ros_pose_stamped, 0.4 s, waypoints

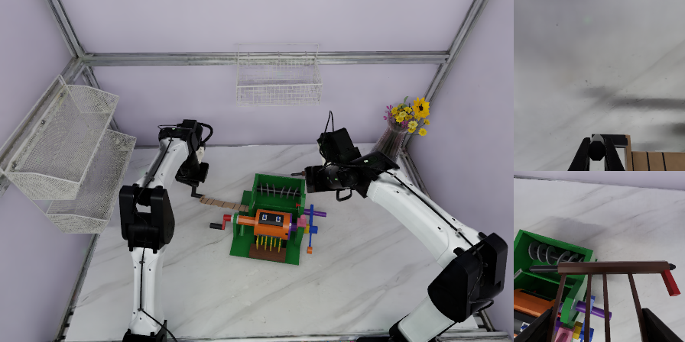R 391 -139 228, 58 7 -81, 12 -99 -1, 75. L 488 250 94, 15 3 -99, -19 -98 -6, 14. Camera -116 60 878, 64 -2 -77, -2 -100 0
right_pose: {position: {x: 0.3913, y: -0.1392, z: 0.2279}, orientation: {x: -0.951, y: -0.056, z: -0.304, w: 0.021}}
right_gripper: {position: 0.0755}
left_pose: {position: {x: 0.4878, y: 0.2496, z: 0.0935}, orientation: {x: -0.992, y: 0.098, z: -0.074, w: 0.022}}
left_gripper: {position: 0.0139}

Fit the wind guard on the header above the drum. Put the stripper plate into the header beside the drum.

right_pose: {position: {x: 0.3908, y: -0.1401, z: 0.2275}, orientation: {x: -0.950, y: -0.056, z: -0.308, w: 0.023}}
right_gripper: {position: 0.0356}
left_pose: {position: {x: 0.4865, y: 0.2522, z: 0.1089}, orientation: {x: -0.993, y: 0.083, z: -0.087, w: -0.001}}
left_gripper: {position: 0.0101}
